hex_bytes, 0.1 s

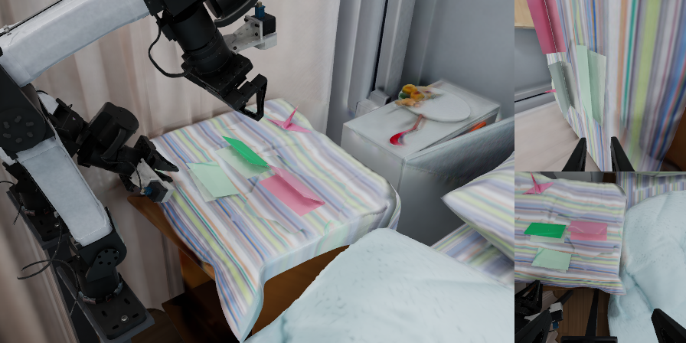R -30 406 719, 35 89 30, 63 1 -77, 95. L -185 665 868, 70 60 40, -54 80 -27, 25. Camera 716, 0 61 80, 100 0 0

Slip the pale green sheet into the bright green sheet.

8008008008008008000007FC8008267FA7FB800BFD
